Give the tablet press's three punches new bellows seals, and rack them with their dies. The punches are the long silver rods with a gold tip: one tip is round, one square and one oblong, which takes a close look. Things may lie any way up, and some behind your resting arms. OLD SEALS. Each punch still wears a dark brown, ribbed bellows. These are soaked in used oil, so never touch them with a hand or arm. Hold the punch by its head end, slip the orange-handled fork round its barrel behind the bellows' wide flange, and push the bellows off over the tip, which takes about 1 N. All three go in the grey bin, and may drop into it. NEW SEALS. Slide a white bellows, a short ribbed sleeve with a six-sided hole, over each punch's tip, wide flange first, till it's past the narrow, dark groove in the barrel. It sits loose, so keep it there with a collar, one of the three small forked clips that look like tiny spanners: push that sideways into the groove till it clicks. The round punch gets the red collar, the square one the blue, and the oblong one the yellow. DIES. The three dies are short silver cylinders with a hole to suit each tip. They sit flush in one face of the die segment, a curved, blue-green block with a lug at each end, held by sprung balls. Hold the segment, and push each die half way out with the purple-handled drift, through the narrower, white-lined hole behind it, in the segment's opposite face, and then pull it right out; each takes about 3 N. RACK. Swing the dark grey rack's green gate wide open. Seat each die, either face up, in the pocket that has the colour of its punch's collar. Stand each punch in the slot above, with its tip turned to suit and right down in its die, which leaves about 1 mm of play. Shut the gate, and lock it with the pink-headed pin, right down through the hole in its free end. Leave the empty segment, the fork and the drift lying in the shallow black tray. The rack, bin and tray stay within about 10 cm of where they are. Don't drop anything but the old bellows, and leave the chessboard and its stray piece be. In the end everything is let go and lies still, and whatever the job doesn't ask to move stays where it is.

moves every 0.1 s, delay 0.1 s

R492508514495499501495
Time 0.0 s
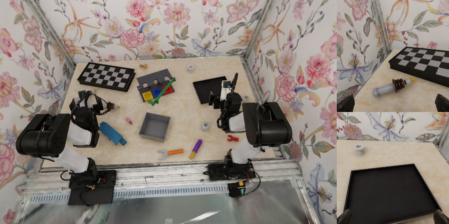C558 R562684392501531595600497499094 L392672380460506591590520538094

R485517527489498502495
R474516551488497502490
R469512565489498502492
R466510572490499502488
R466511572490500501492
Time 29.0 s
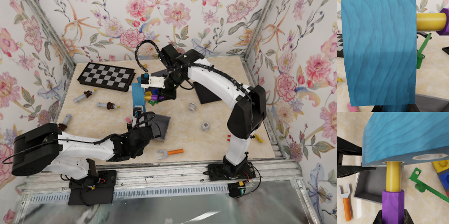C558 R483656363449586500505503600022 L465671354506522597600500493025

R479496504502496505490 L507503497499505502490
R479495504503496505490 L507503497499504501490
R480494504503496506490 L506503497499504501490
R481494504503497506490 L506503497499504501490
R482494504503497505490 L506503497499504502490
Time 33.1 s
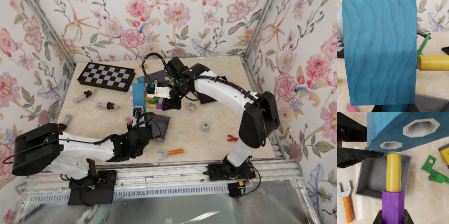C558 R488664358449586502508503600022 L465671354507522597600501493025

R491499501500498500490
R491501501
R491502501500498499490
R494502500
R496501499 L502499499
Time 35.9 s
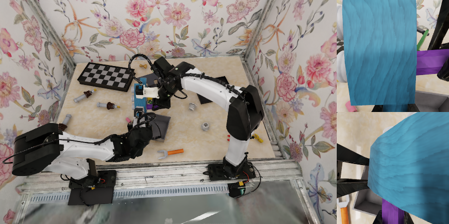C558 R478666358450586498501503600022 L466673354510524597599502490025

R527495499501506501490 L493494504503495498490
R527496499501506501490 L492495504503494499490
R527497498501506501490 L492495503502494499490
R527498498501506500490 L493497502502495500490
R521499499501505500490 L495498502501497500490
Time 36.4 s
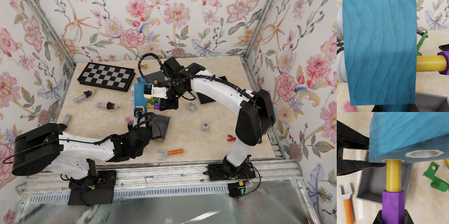C558 R486665358449586500506504600022 L466672354509523597600501491025

R514500500501503500490 L496499501
R508502499
R507503498
R507503498
R507503497
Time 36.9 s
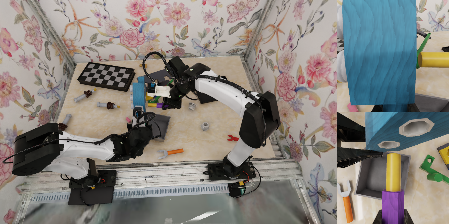C558 R489664358448586502509503600022 L465671354507522597600501493025

R506501498
R504499499
R502498500
hold
hold
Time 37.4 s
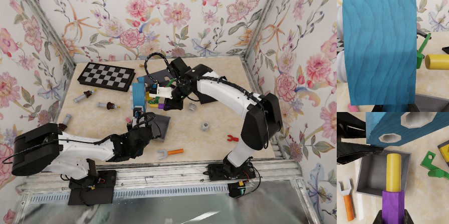C558 R490664358448586503510503599022 L465671354507522597600501493025

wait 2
R515502499502501500490 L508503499498505502490
R529502499504501501490 L516505497497511504490
R545509513505504500490 L516505502497518509490
R550512529506504500490 L513504507497524512490
R551520542506504500490 L501501515500528515490
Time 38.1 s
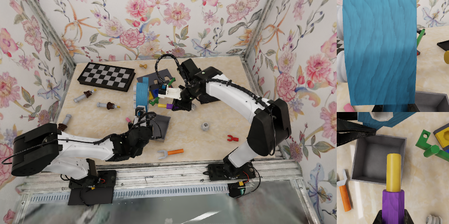C558 R502666360450586508516500599022 L467672355513525596599505485025

R551526545504503500490 L496499518503531517490
R550530545503501500490 L494496518508533520490
R549531545503499501490 L498492516512535521490
R549531544504498501490 L499489514517536522490
R549528545505497502490 L498484513522537522490
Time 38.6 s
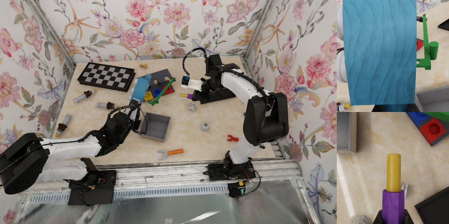C558 R524675378454587518528495596022 L457674364527532591590525464025

R549525548507496502490 L497480511526536522490
R549522551509495502490 L496474509530537522490
R546523548508496503490 L495470506534537523490
R544526544506498503490 L494470505537537524490
R525531529500497504490 L492474501538537525490
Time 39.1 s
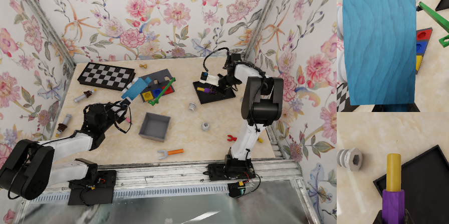C558 R551689398457587524532489594022 L442673374544527586562560449025

R509535517496496505490 L491476497540537527490
R496525507496495505490 L489473494542537527490
R490513503497496505490 L488470494545538527490
R491502503499497505490 L485470495545536525490
R491499504500498505490 L481476495542534523490
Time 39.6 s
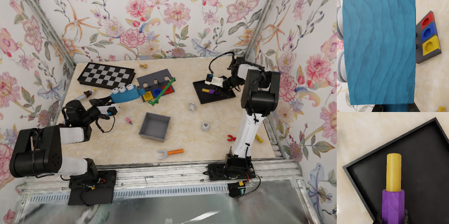C558 R558699403457588522532492595022 L427670377559517579523590463025

R491499503500498504490 L482484494534528519490
R491501502499498504490 L484490494526522515490
R492501501499498504490 L497495491516518509490
R494502500498498503490 L506499489509515504490
R496503498 L511502489503512501490
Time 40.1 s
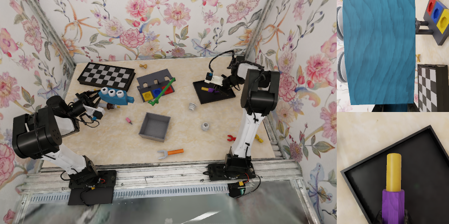C558 R556698405455586523531492595022 L415665380569506572498600493025

R498502498 L511503490500510499490
R499501497 L509504492498508498490
R499500498 L508505493498508498490
L507505494497507498490
L505504496497504498490
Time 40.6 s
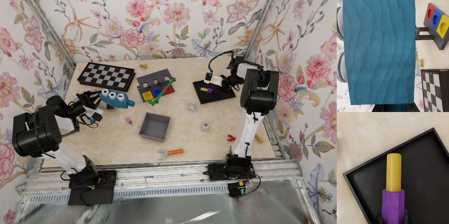C558 R555699404453586521530493595022 L417665378575505566495600498025

L503501498498502499490
hold
hold
hold
hold
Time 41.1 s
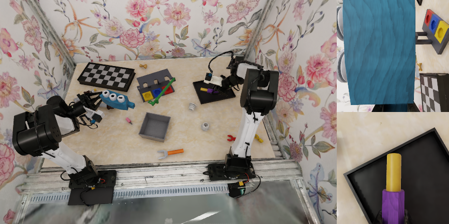C558 R555699404453586520530494595022 L418665377577505564496600497025

hold
hold
hold
hold
hold
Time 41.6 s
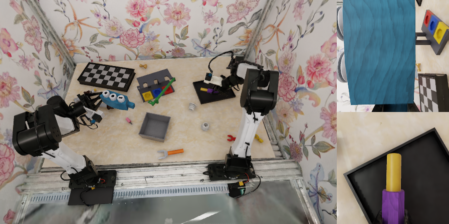C558 R555699404453586520530494595022 L418666377577505564496600496025

R501511499497500500490
R500522497494500501490
R500527497493500501490
R500528497492500501490
R501516499496500501490
R501506501
R501503500499500500515
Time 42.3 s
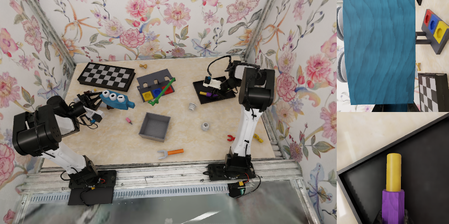C558 R555707403452586514530501595022 L417666377576505564496600496025

R500503500499500500515
R501503500499500500514
R501504499
R506488497500506500500
R511472495501512499500
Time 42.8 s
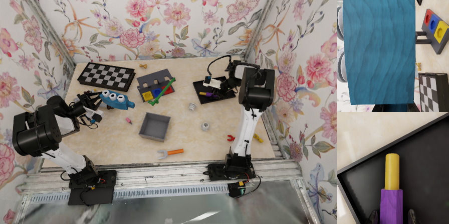C558 R555707404452586514530501595035 L417666377576505565496600496025

R503459491497524500500
R495448489493533500500
R474450486486542501500
R454460482480547502500
R440470476476551505500
